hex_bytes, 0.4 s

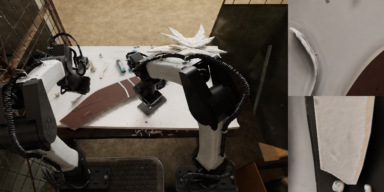R 4 676 416, -5 100 5, 70 8 -71, 20. L -260 640 458, 8 94 33, 98 0 -22, 33. Camera 705, -1 84 55, 100 1 0

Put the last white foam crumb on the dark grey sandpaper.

9128D66D688881E676B306EB79C8AE86381C729BA4
